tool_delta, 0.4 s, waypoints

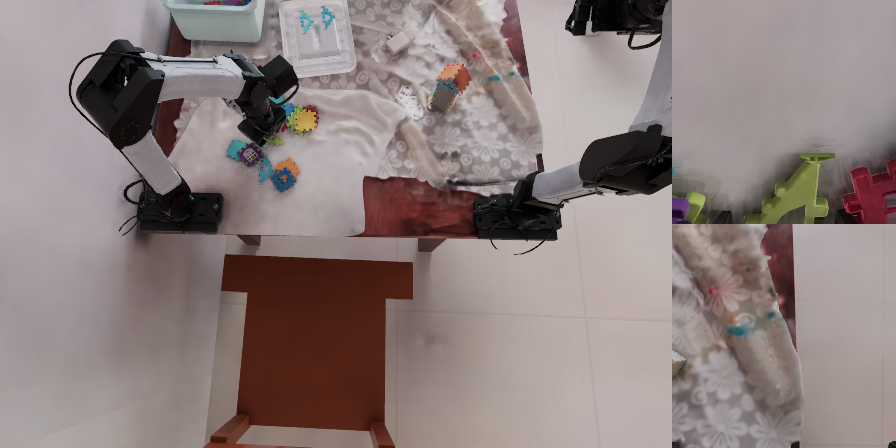R 472 615 541, 2 89 46, 100 -2 -2, 95. L -179 905 466, 1 100 1, 63 -1 78, 48. Camera 917, -1 97 26, 100 1 0

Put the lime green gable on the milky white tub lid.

R500500500 L500500510502499501489
